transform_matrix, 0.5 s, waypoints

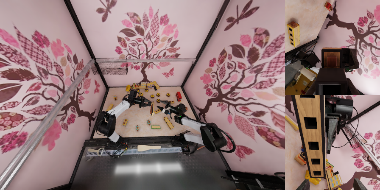R 269 -96 241, 43 90 8, 44 -29 85, 57. L 285 -5 233, -7 -96 -29, 48 -29 83, 31. Camera -140 80 871, 64 -3 -77, -4 -100 0
right matrix: -0.788 0.440 0.430 0.269 0.329 -0.289 0.899 -0.096 0.520 0.850 0.083 0.241; gripper: 0.057
left matrix: 0.872 0.484 -0.073 0.285 0.078 -0.285 -0.955 -0.005 -0.483 0.828 -0.286 0.233; gripper: 0.031

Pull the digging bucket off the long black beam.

right matrix: -0.746 0.501 0.438 0.270 0.343 -0.274 0.899 -0.095 0.570 0.821 0.032 0.210
left matrix: 0.868 0.497 0.004 0.303 0.161 -0.273 -0.948 0.002 -0.470 0.824 -0.317 0.223; gripper: 0.000
